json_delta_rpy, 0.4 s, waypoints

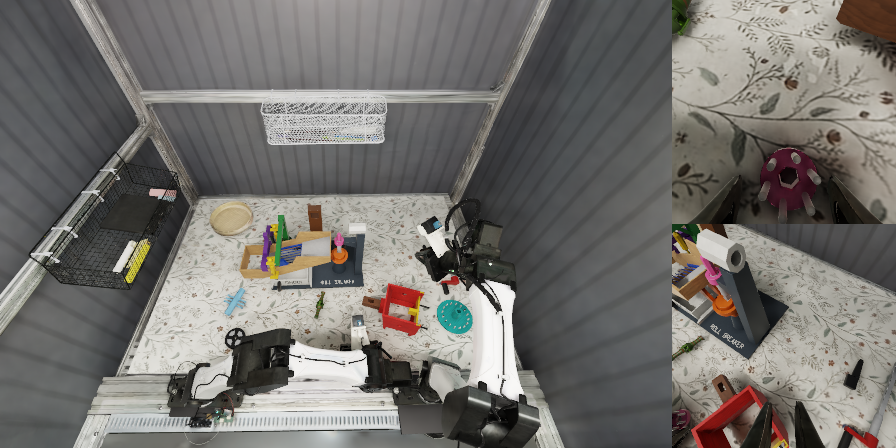R 284 -288 255, 63 44 -64, 57 -82 0, 16. L 115 -116 16, 61 7 -79, 10 -100 -1, 59. Camera -119 -55 894, 63 0 -78, -1 -100 -1

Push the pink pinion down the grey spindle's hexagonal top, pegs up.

{"left": {"position": {"x": 5.3, "y": -1.4, "z": -3.0}, "rotation": {"roll": -0.6, "pitch": 0.2, "yaw": 0.3}, "grip": 0.67}}
